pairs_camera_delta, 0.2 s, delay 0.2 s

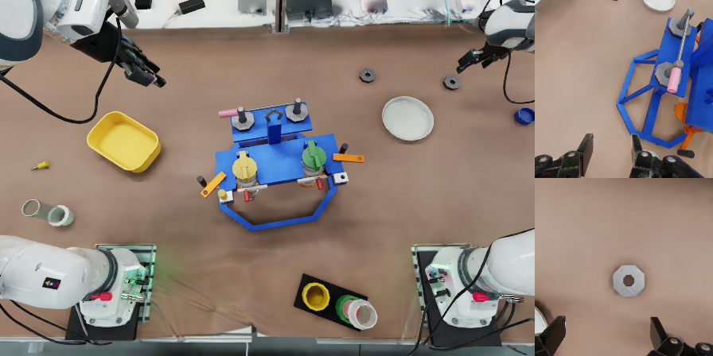R 695 -373 960, 1 21 98, 97 -22 4, 84. L -255 -234 647, 46 19 87, 47 78 -42, 40. Camera 934, -2 -33 -94

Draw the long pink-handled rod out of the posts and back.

R: position x=+20 y=-12 z=+42 rotation rx=+1.9 ry=-1.7 rz=-0.9 | L: position x=+57 y=+37 z=-14 rotation rx=+7.0 ry=+9.0 rz=+8.3 grip=+1
